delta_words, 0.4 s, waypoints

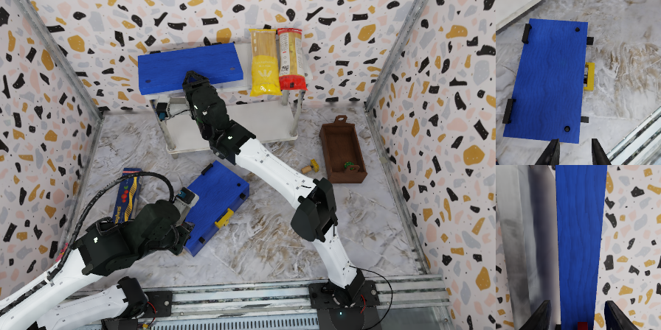R -151 557 616, -36 2 93, -1 -100 1, 49. L -158 722 272, 36 77 53, 83 -1 -55, 29. Camera 949, 0 85 53, 100 0 0

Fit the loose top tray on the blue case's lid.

R close 49 L right 0 tipaway 0 open 1
